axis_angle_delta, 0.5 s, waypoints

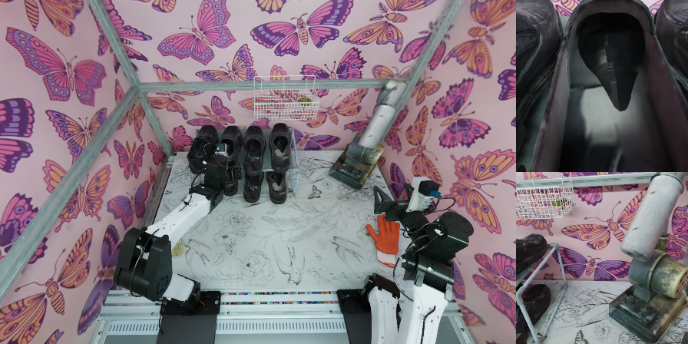R 233 -326 351, 99 10 -4, 9 -99 -3, 92. L 442 198 239, 92 -1 -39, -2 -100 -2, 92. Camera -127 65 868, 64 0 -77, -1 -100 -1

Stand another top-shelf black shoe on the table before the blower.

right position: 0.0 0.0 0.0; gripper: 9.2
left position: 1.3 -0.6 1.4; rotation: -0.45 -0.81 -0.37 2.8; gripper: 9.2
